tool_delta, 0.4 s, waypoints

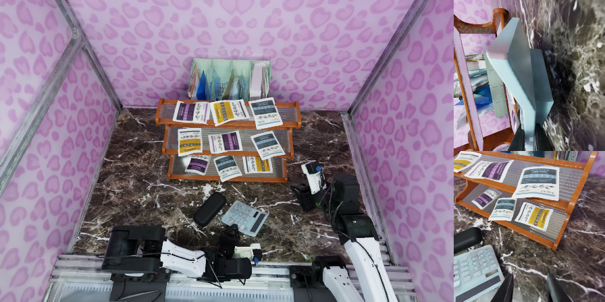R 230 770 338, -45 58 68, 88 14 46, 34. L 21 914 238, 30 44 85, -13 90 -42, 9. Camera 973, -1 85 53, 100 1 0

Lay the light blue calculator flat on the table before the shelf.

R500500500500500500500 L499506502500499501531
